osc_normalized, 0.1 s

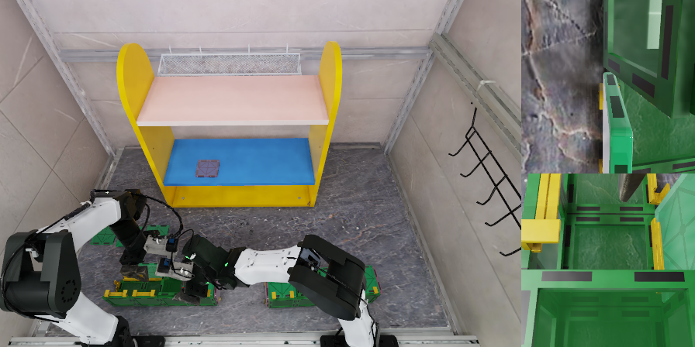R 158 176 77, 0 74 -67, 100 0 0, 81. L 212 272 76, -23 -17 -96, -97 1 23, 93. Camera -123 -52 888, 64 0 -77, -1 -100 -1

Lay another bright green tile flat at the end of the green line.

[0.000, 0.000, 0.000, 0.000, 0.000, 0.000, -0.45, 0.000, 0.000, 0.000, 0.000, 0.000, 0.000, -0.91]
